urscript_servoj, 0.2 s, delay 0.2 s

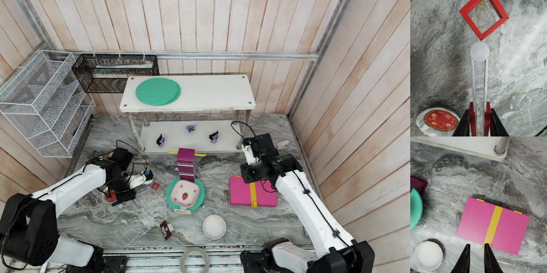R joints 15 67 61 -57 1 1, 270 -237 191, 44 10 -89, 24 -97 1, 17. L joints -16 85 52 -52 4 45, 242 221 68, 6 -10 -99, -88 -48 -1, 22. Camera -118 -57 882, 63 -2 -78, -2 -100 1
servoj([0.2568, 1.1742, 1.0719, -0.9887, 0.0239, 0.0109]) # right
rq_move(209) # right
servoj([-0.2761, 1.4797, 0.9020, -0.9026, 0.0777, 0.7830]) # left
rq_move(195) # left

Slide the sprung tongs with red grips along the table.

rq_move(207) # right
servoj([-0.2974, 1.3661, 0.7849, -0.9280, 0.1185, 1.0797]) # left
rq_move(209) # left
